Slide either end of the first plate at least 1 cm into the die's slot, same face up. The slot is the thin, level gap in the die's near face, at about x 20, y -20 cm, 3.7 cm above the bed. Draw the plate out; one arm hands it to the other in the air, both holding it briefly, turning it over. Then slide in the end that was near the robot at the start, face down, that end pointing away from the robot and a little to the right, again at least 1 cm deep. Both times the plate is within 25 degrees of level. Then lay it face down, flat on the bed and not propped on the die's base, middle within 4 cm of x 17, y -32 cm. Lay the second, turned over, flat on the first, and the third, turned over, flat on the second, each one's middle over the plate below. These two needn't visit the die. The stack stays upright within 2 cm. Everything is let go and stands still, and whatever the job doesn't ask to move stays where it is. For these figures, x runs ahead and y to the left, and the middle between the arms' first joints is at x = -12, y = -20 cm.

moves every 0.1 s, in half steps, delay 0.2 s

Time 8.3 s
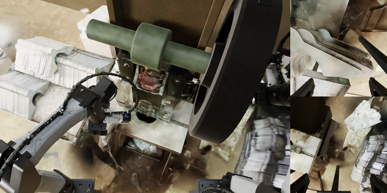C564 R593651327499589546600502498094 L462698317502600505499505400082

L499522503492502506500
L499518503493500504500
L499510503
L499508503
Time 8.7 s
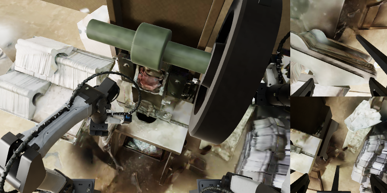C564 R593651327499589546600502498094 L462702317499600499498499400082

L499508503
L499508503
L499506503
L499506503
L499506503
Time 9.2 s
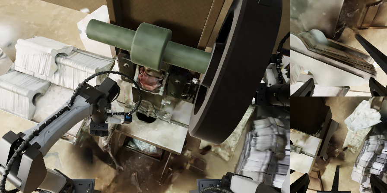C564 R593651327499589546600502498094 L462702317498600498498498400082

L499506503
L499506503
L499506503
L499506503
L499506503
L499506503
L499504503
L499504503
L499504503500500500493
L499504503500500500493
L501504504500500500486
L500502507503500501486
L499502510504500502486
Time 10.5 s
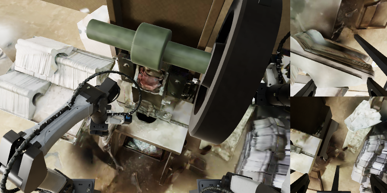C564 R593651327499589546600502498094 L462702316498600496498496400073

L500502514506500501486
L498502516506500501493
L498502516506500501493
R497516492501512504500 L498494516506500501493
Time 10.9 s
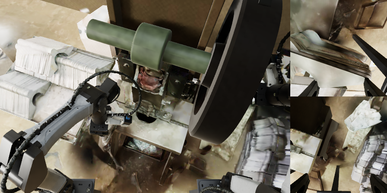C564 R593651327499589546600502498094 L462702315498600495498495400066

R496530486501522509500 L498484516506500501490
R489574466503550522500 L500462507507500503490
R485600457510574532500 L503440501508500502490
R475628452517590544500 L507424457503506505490
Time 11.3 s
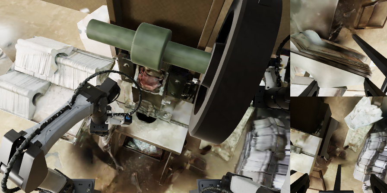C564 R592656325499589545600505492094 L462702315498600494497494400066

R468630463528598549500 L511418416501510509490
R445620486538590561500 L527432371496528512490
R426606504550578570500 L535444351494540513490
R392576519555556586500 L555482367498550508490
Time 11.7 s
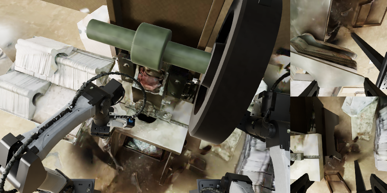C564 R586680312499589546587524456094 L465696308495600494491493401066

R366550527557536596500 L569514384504552502490
R344514525545516607500 L576558427511534491490
R331496517533502613500 L589588464517516479490
R335474498514496614500 L579606503517488479490
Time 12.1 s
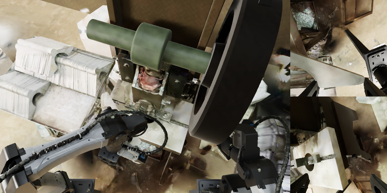C564 R567699308478573565561562450094 L476695286488599493460489409066

R335464481501490613500 L572608524517470479490
R374454481493494594500 L570574547515464480490
R410452484490500574500 L570540561517468482490
R452454501495506549500 L565510560515476483490
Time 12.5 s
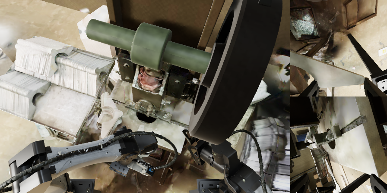C564 R541704303441552562528585456094 L483714282490599496460492409066

R478462510500510532500 L554490555513480484490
R494474513502508518500 L541480540512488485490
R498486511503506508500 L528480527509492489490
R500492507503504505500 L519482518509494492490
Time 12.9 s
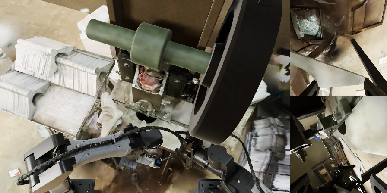C564 R533700301430539559508587452094 L490720288494600498469496405066

R499494506 L516482516508494494490
R500494507 L516482516507494493490
R502496506 L516482516507494493490
R502496506 L516482516507496493490
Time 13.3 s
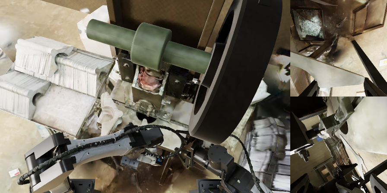C564 R532699302430538560506587452094 L491719289495600498470497405066

R502496506 L516482516507496493490
R502496506 L516482516507496493490
R502496506 L516482516507496493490
R502496506 L516482516507496493490
R502496506 L513482515508496494490
R501496504 L511486512507496496490
R501496504 L504490507505498497490
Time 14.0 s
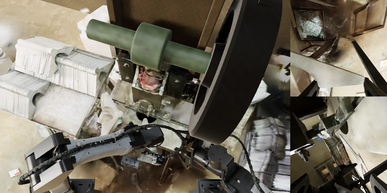C564 R532699302430538560506587452094 L492719290496600499471498404066

R501494504 L503492505
R501496504 L502492503
R501496504 L502492503
R501496504 L502492503
R501496504 L502492503
R501496504 L502492503
R501496504 L502492503
R501496504 L502492503
R501496504 L503492501
R501498504 L503494501
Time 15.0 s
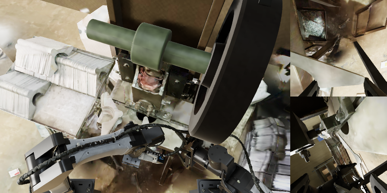C564 R532699302430537561505588452094 L492718291497600500472499404066

hold
hold
hold
hold
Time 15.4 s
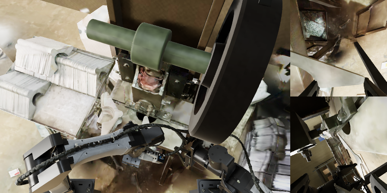C564 R532698302430536561504588453094 L493717291498600501472500404066

L507500507500498500490
L513502515
L519504521500496500490
L517512522499494503490
L506520513497496507490
